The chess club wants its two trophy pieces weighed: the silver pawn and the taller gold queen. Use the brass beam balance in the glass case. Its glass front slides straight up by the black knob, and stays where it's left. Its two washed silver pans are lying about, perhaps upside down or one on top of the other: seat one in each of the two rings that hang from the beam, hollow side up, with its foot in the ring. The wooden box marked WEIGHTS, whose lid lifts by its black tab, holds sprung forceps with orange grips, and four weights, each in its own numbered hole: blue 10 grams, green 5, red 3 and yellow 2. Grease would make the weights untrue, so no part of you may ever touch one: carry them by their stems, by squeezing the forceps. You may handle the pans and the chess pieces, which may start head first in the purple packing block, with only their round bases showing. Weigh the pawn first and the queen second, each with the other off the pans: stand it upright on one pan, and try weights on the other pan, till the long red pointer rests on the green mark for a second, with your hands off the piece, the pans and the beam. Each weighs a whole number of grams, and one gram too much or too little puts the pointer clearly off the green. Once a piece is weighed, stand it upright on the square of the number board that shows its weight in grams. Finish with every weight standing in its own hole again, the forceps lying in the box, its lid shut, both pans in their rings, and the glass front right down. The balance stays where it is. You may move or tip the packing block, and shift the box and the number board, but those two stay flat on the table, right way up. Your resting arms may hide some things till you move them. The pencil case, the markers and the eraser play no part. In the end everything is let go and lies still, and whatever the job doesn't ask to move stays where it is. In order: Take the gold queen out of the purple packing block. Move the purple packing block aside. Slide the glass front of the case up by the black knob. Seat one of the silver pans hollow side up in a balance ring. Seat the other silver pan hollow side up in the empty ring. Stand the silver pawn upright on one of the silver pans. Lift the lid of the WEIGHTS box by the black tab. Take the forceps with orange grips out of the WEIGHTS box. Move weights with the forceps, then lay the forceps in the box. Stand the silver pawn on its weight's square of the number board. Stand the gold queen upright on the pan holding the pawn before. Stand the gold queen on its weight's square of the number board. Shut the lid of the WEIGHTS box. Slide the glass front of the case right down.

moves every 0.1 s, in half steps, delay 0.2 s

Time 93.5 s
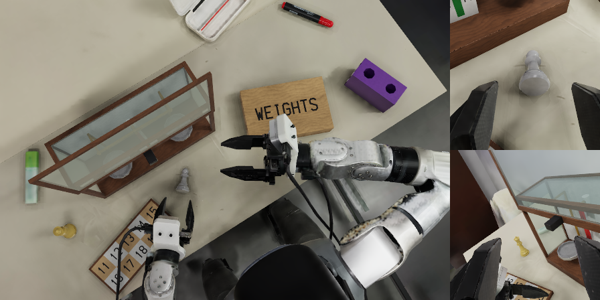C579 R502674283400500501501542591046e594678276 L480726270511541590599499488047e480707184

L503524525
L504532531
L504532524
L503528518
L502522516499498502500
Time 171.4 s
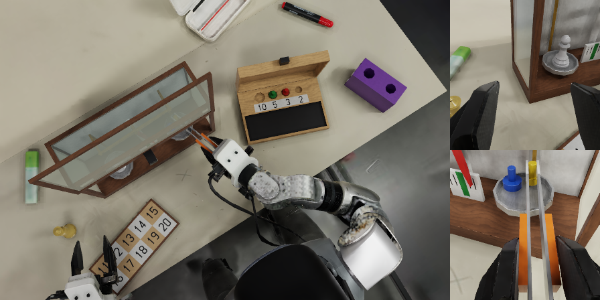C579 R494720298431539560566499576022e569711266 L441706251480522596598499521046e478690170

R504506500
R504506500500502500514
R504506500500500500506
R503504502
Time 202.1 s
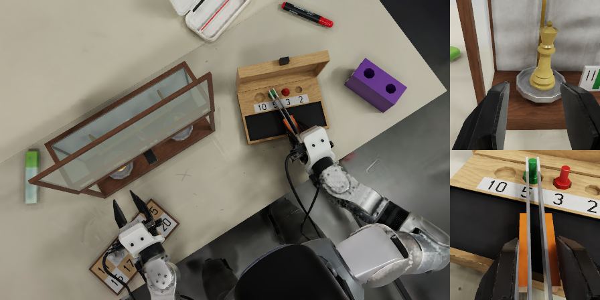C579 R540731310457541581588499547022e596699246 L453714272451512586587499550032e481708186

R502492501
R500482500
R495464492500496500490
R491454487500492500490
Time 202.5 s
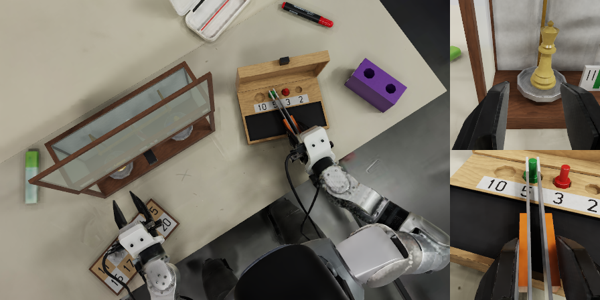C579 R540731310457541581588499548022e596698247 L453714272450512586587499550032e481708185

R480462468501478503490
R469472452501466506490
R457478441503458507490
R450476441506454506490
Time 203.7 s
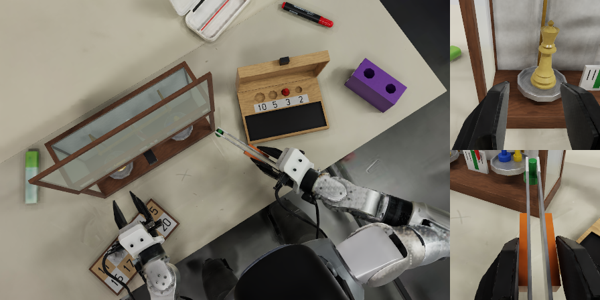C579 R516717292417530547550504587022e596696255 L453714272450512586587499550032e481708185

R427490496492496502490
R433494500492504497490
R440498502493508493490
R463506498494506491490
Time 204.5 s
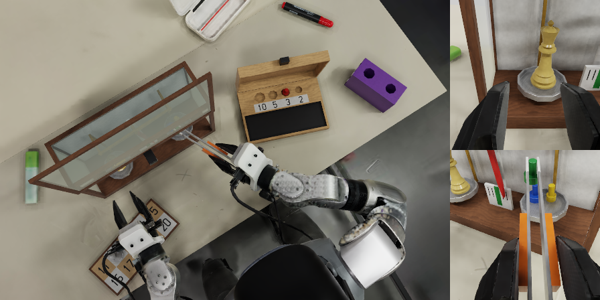C579 R495712293420533551556507583022e577707266 L453714272450512586587499550032e481708185

R499518490500520478490e453510506
R493516488500514486490e465508503
R497522491499506490490
R499524494
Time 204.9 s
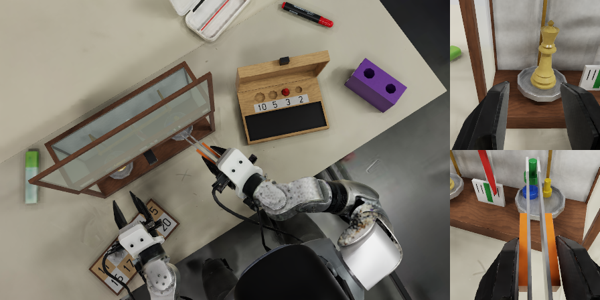C579 R494713292429540558564501577022e568710267 L453714272450512586587499550032e481708185

R497518498
R496514500
R496512500501500498490
R498508499
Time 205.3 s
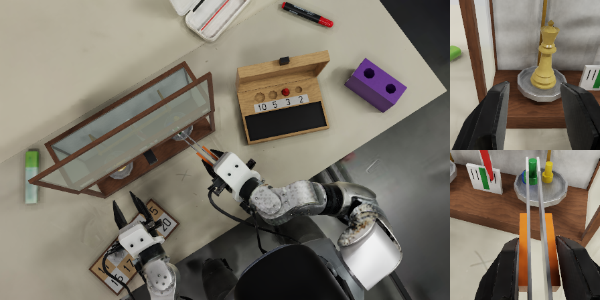C579 R494717291432543560566500575022e567711266 L453714272450512586587499550032e481708185

R497504498
hold
hold
R497498498
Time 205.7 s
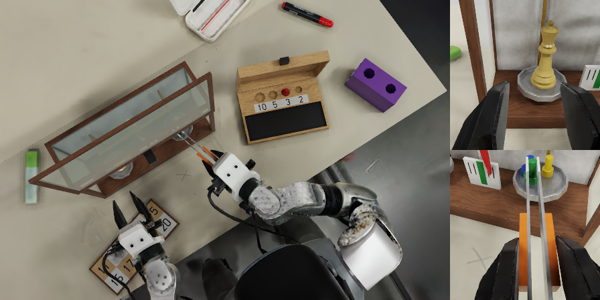C579 R495718291433543560566499575022e568711266 L453714272450512586587499550032e481708185

R497498498
hold
R498504499
R500508500
R501514498
R504516498
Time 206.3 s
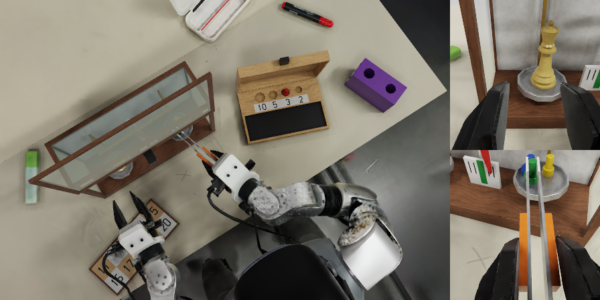C579 R494719291433543560566499575022e568711266 L453714272450512586587499550032e481708185

R503512499
R502506501
hold
hold
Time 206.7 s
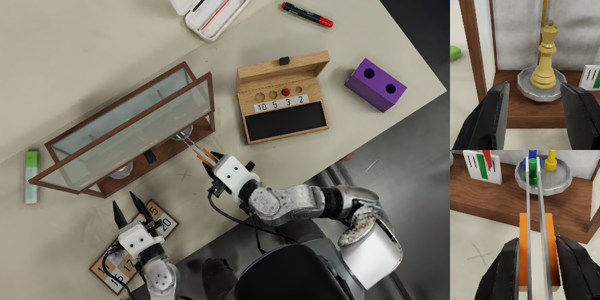C579 R494721291432543560566499575022e569711265 L453714272450512586587499550032e481708185

R503502499500500500514
R503500499500500500506
R500500500
R500500500
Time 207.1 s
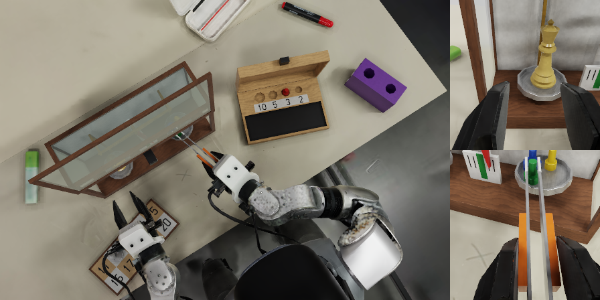C579 R495721291433543560566499575031e569711265 L453714272450512586587499550032e481708185

hold
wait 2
R500484500
R500470500
R505470496
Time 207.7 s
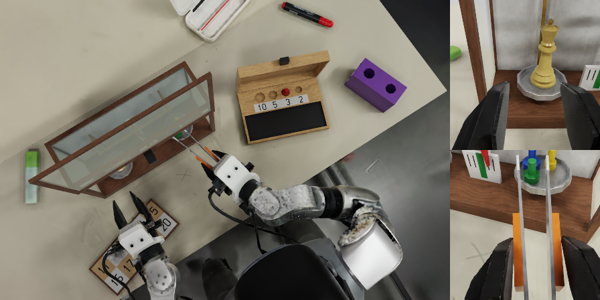C579 R495721291432543560566499575029e569711265 L453714272450512586587499550032e481708185

R509480494
R512488493
R514492493
R512494496
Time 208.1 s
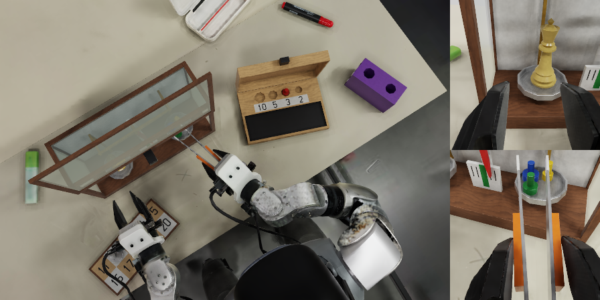C579 R496716290432542560566499575029e569711266 L453714272450512586587499550032e481708185

R507498497
hold
hold
hold
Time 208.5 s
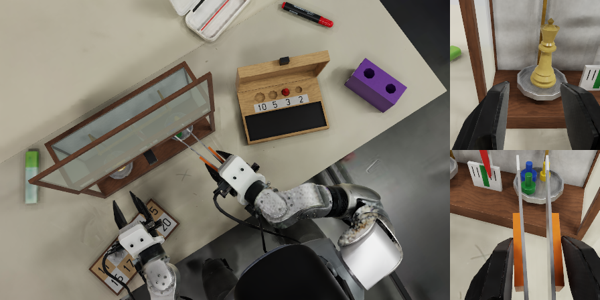C579 R497716290432542560566499575029e569710266 L453714272450512586587499550032e481708185

R494498520
R488496537
R483496549
R486498543
R489500536
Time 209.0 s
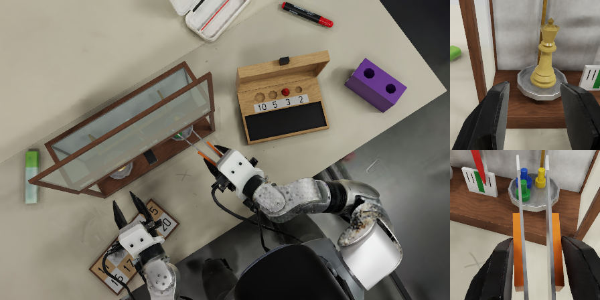C579 R496715293432542560566499575029e568710268 L453714272450512586587499550032e481708185

R494500525
R496506514
R497510508
R498512506
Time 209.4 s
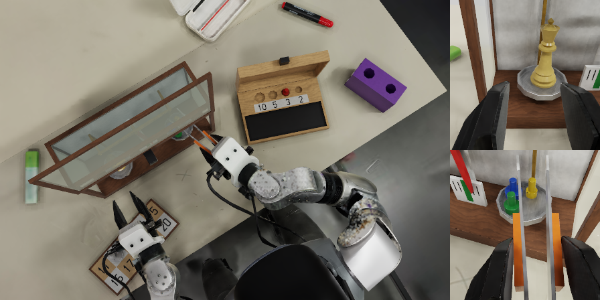C579 R494716298432544559566499575029e567709270 L453714272450512586587499550032e481708185

R500516504
R500516504
R500514504
R500508504
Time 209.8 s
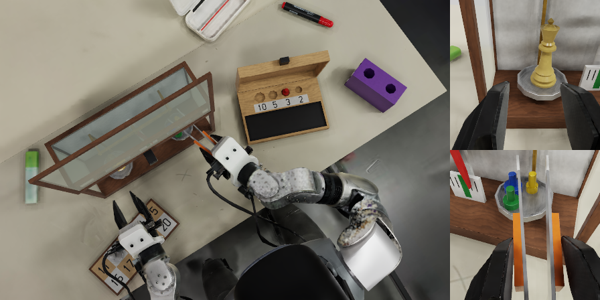C579 R494718298432543559566500575029e568709270 L453714272450512586587499550032e481708185

R500504504
R500502504
R500500504
hold
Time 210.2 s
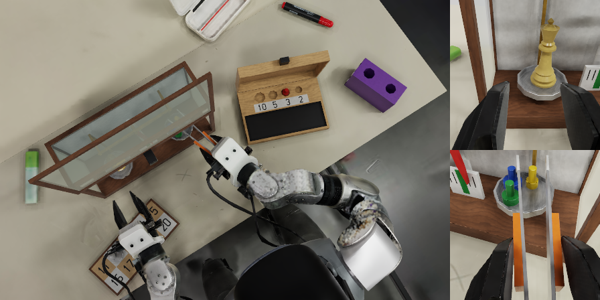C579 R494719298432543559566500575029e568709269 L453714272450512586587499550032e481708185

hold
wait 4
R500506500
R500516496
R500516496
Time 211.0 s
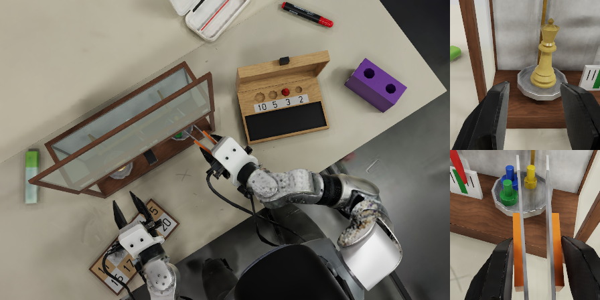C579 R494720299432543560566499575029e568709269 L453714272450512586587499550032e481708185

R500510496
R499504497
R501502498
R501502498
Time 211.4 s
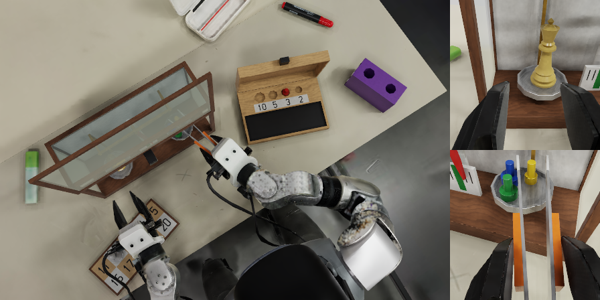C579 R494721299432543560566499575029e569709269 L453714272450512586587499550032e481708185

hold
R501502498498498499471
R501502498498498499471
R501502498498500499479
R501500498498500499479
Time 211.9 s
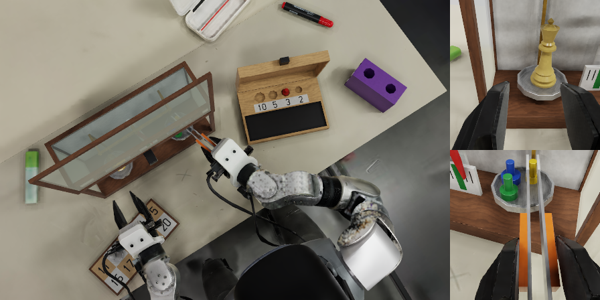C579 R494721299432543560566499575022e569709269 L453714272450512586587499550032e481708185

R500500500500500500479
R498490499
R498480499
R501460498500498500490
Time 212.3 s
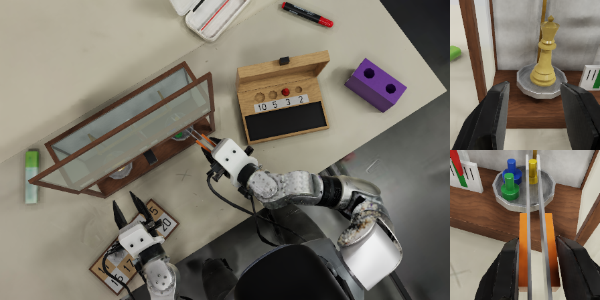C579 R494721298432544559565499576022e569709269 L453714272450512586587499550032e481708185

R499446497500494500490
R507454493498482496490
R516474489497472493490
R528488487497464491490
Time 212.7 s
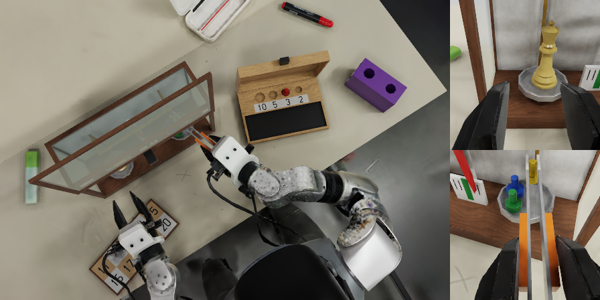C579 R494715298431543558564499577022e568707271 L453714272450512586587499550032e481708185

R528490482495458492490
R547496483494456494490
R560496481493456496490
R571492489496470502490
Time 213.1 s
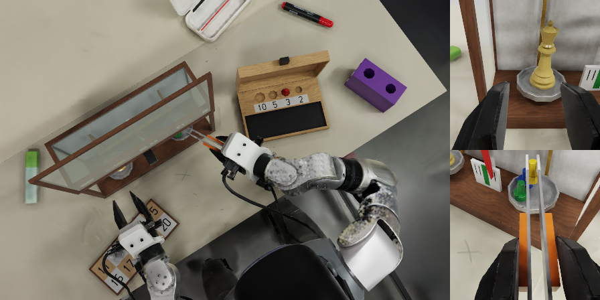C579 R499713296423549541545497589022e576701275 L453714272450512586587499550032e481708185

R570486498500486507490
R569486504501494510490
R571484512504506512490
R574486519507516512490
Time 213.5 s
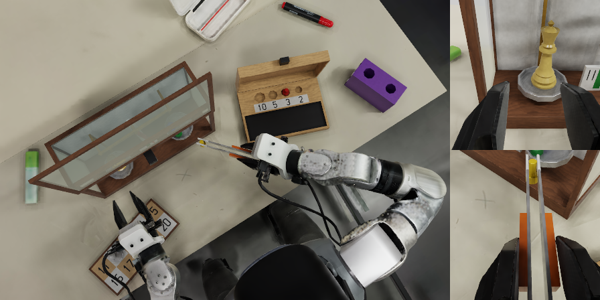C579 R513716292419553524530503595022e592692269 L453714272450512586587499550032e481708185

R570486521509520513490
R568488527511526512490
R575494532510532511490
R566498531507530507490e516480441
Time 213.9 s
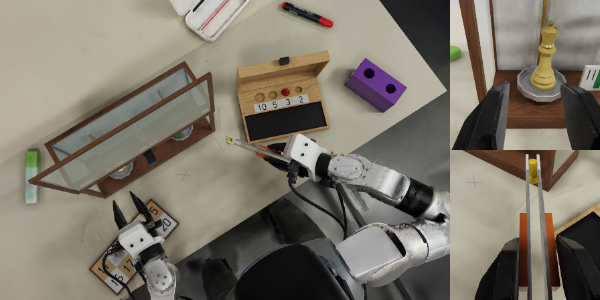C579 R526716292419549531538506592022e602686255 L453714272450512586587499550032e481708185

R567504536507532504490e509482453
R569508540506538502490
R555508533504530500490
R553510536504532498490
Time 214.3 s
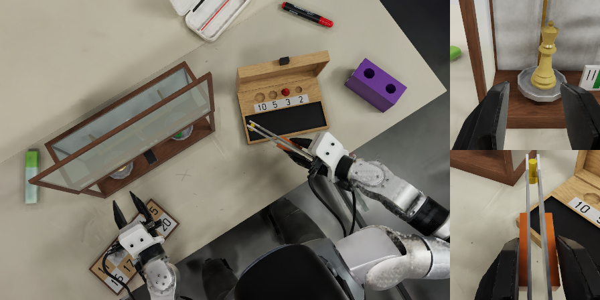C579 R539716297424544549557506582022e604684244 L453714272450512586587499550032e481708185

R557514541502536497490
R565522551502546494490
R559522552501546491490
R543520537500532493490
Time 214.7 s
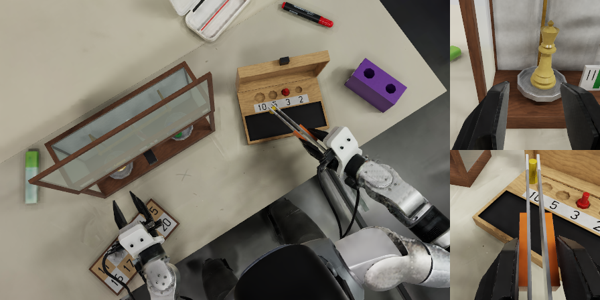C579 R546718303434543562570505571022e604686240 L453714272450512586587499550032e481708185

R532522528497526493490
R529524526497524493490
R526524526497524493490
R522522517496520495490
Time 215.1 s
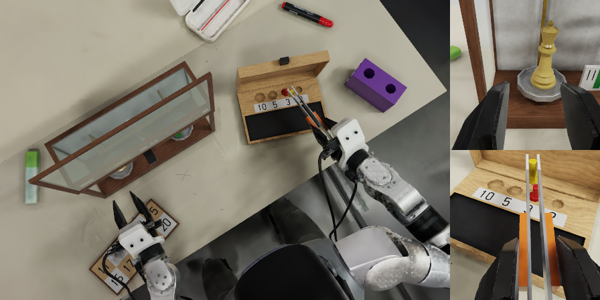C579 R552720311450544575583501555022e602689240 L453714272450512586587499550032e481708185

R518522509496512495490
R512524503497506498490
R511526502
R511524502
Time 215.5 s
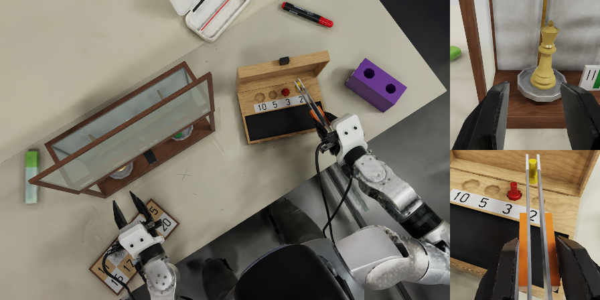C579 R554723313456545578587500549022e601691241 L453714272450512586587499550032e481708185

R508520503499504497490
R508520503
R506514502
R509510501
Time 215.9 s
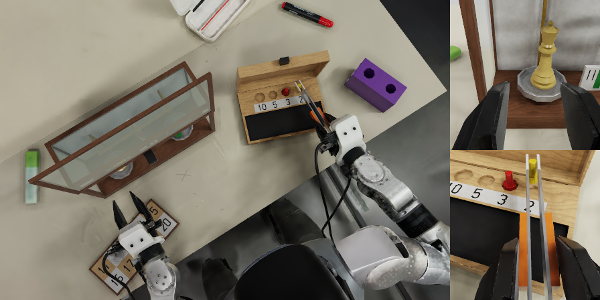C579 R554726313457546578588501548022e600693241 L453714272450512586587499550032e481708185

R507506500
R507504500
R507504500
R507502500
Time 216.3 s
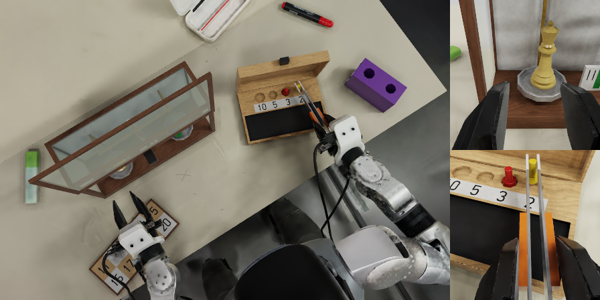C579 R554727313457546578588501548022e600693241 L453714272450512586587499550032e481708185

R506502502
R504502500
hold
hold
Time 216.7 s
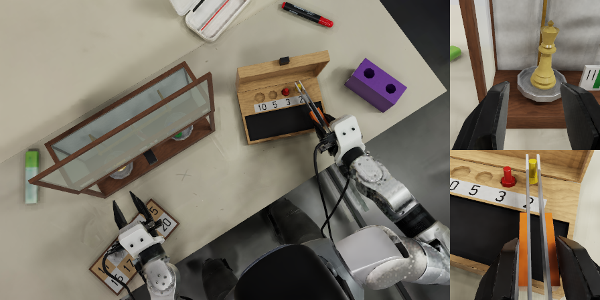C579 R555727313458546578588500547022e600693241 L453714272450512586587499550032e481708185

hold
hold
R499506502
R501512503
R499514502
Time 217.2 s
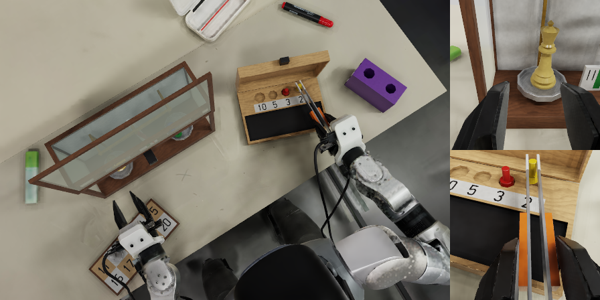C579 R555727313458546578588500547022e600694241 L453714272450512586587499550032e481708185

R497508501
R496502500
R496506500
R496512500
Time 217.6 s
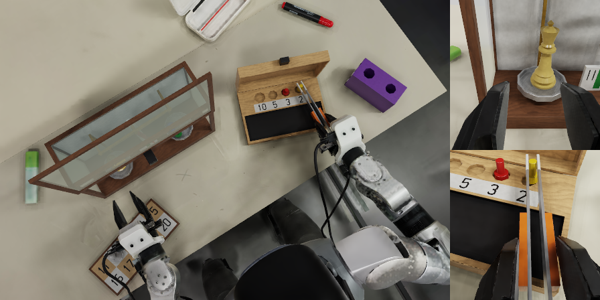C579 R556729314459546579589499546022e599694241 L453714272450512586587499550032e481708185

R496512500
R498510496
R499508494
R499508494
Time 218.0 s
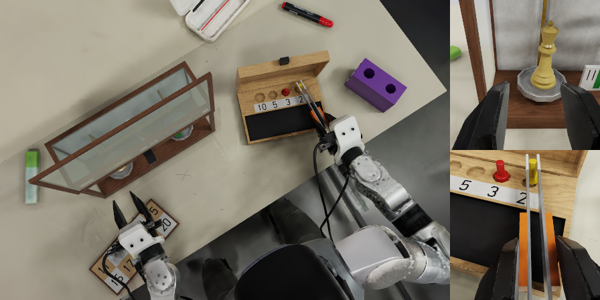C579 R555730314459545579589499546022e599695241 L453714272450512586587499550032e481708185

R498508496
R498508496
R499508494
R500508496
R499506497
R499506497
R499506497
R499504497
R501496503
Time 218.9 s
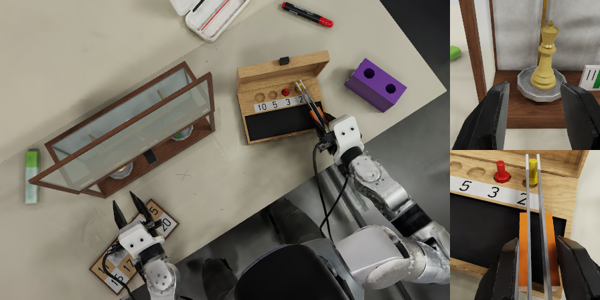C579 R555731314458546578588500547022e599695241 L453714272450512586587499550032e481708185

R501496503
R501496503
R501496503
R501496503
R501496503
R499496502
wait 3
R500498500
R500500500
hold
hold
R502500501500500500514
R502502501500500500506
hold
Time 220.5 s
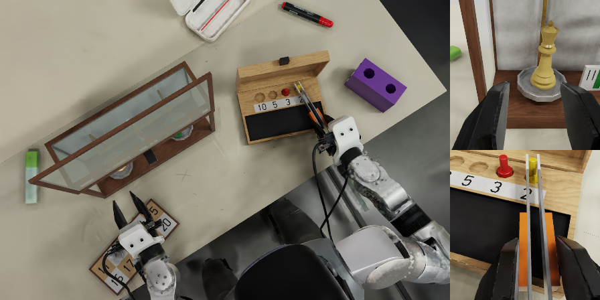C579 R555731314458546578588500547022e599695241 L453714272450512586587499550032e481708185

hold
hold
hold
hold
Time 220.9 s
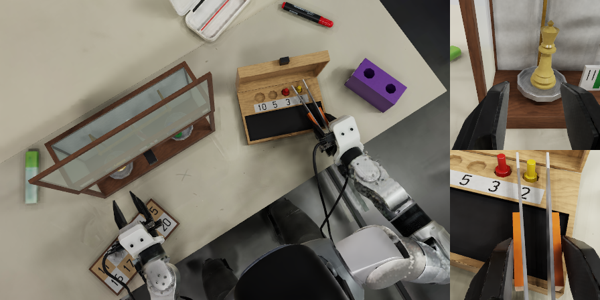C579 R555731314459546579588500547029e599695241 L453714272450512586587499550032e481708185

R498480499
R499460497
R480460494
R467476493
R462492490
R465498487496498500500
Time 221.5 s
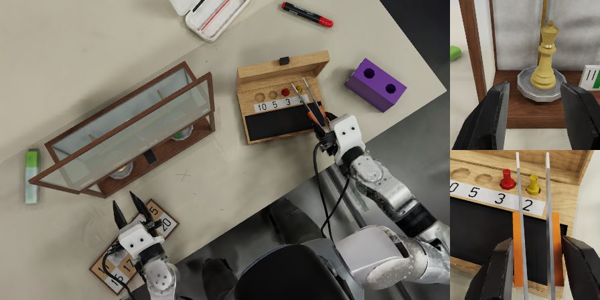C579 R554726313459546579588499547029e600693242 L453714272450512586587499550032e481708185

R476500489
R485508493
R492514495
R495518497
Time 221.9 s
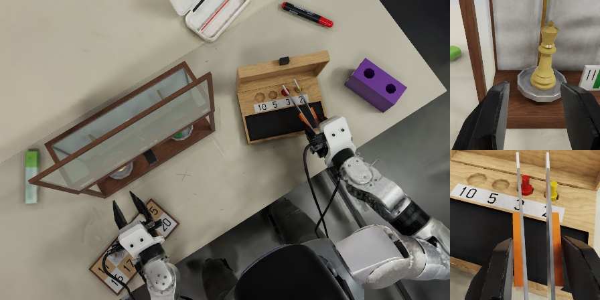C579 R549726312459547578588499547029e599695243 L453714272450512586587499550032e481708185

R497518501
R496516502
R497514501
R498508499
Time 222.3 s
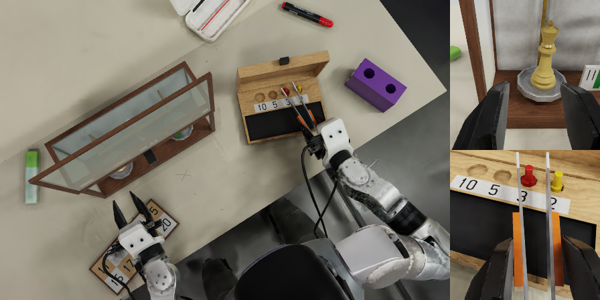C579 R549729312459548578588500547029e598696243 L453714272450512586587499550032e481708185

hold
hold
hold
R496506500
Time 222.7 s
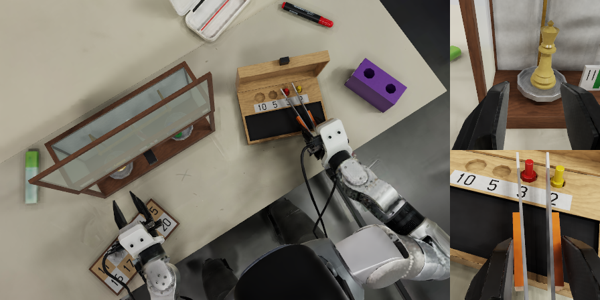C579 R549730312459548578588499547029e598697243 L453714272450512586587499550032e481708185

R493510500
R496510500
R496504500
hold
hold
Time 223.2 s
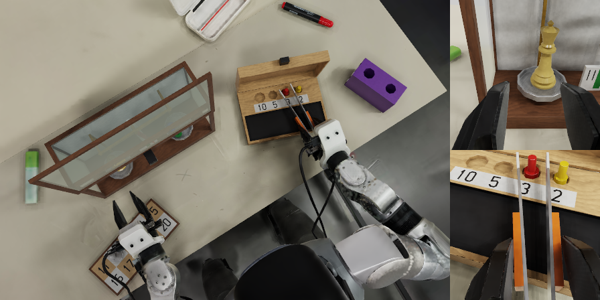C579 R548731312459548578588500547029e597697243 L453714272450512586587499550032e481708185

hold
hold
R498500499500500500471
R500500500500500500471
R500500500500500500479
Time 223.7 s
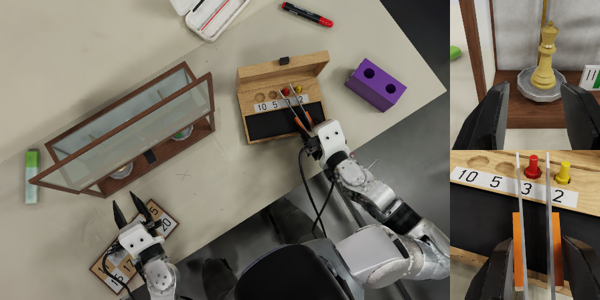C579 R548731312459547578588500547021e597698243 L453714272450512586587499550032e481708185

R498500499500500500479
R500500500500500500479
R500492500
R500482500
R498466496501496498490
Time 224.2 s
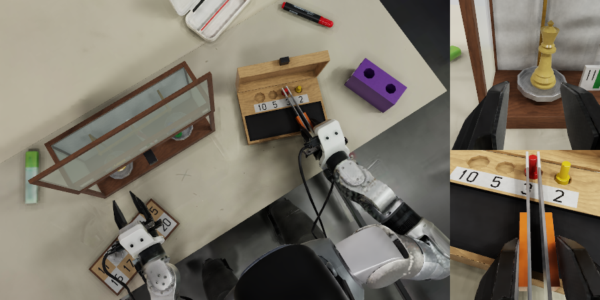C579 R548731312459547578588500547022e597697243 L453714272450512586587499550032e481708185

R495454492503490499490
R490458486504478498490
R484468480504470498490
R477476476505464496490
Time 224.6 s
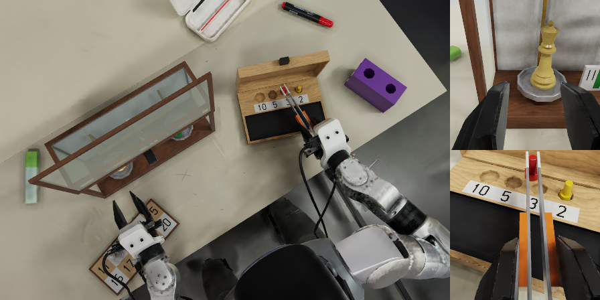C579 R546725310454547576585498553022e599694244 L453714272450512586587499550032e481708185

R476476475507462497490
R470476473508458495490
R466474471506456494490
R458474469505456496490
